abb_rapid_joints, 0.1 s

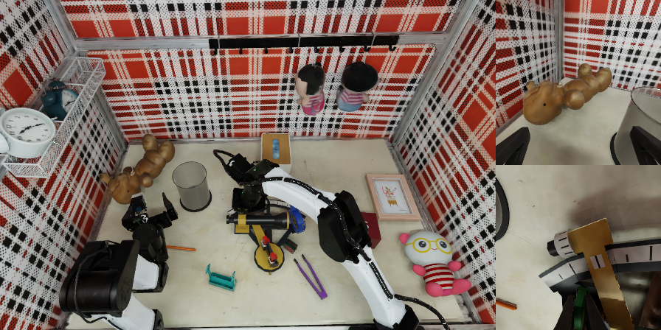R joints 44 138 122 -60 -5 47, 373 70 67, 11 23 -97, -3 -97 -23, 12. L joints 0 91 9 79 -19 -5, 357 357 153, 94 33 -5, 33 -94 8, 93. Camera -124 52 898, 64 0 -77, -1 -100 -1
T_ROB_R: MoveAbsJ [44.2,137.7,121.9,-60.2,-5.3,46.5], vmax, fine, tool0;
T_ROB_R: g_MoveTo 11.7;
T_ROB_L: MoveAbsJ [0.4,90.7,9.1,79.2,-18.8,-4.8], vmax, fine, tool0;
T_ROB_L: g_MoveTo 93.4;

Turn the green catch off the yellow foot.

T_ROB_R: MoveAbsJ [44.1,137.9,122.8,-60.7,-5.6,41.7], vmax, fine, tool0;
T_ROB_R: g_MoveTo 11.4;
